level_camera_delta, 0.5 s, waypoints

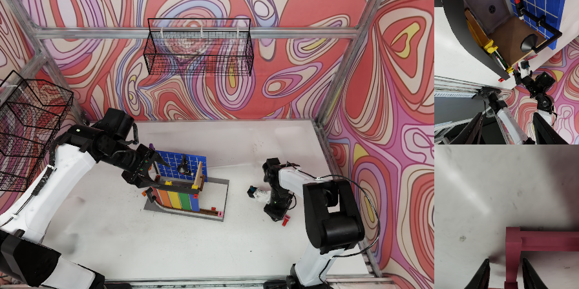R 219 858 372, 11 99 -10, 56 2 83, 33. L -164 602 385, 63 77 7, 49 -47 74, 54. Camera 872, 0 77 64, 100 0 0

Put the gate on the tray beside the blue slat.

R500503506503500500467 L500500500500500500499
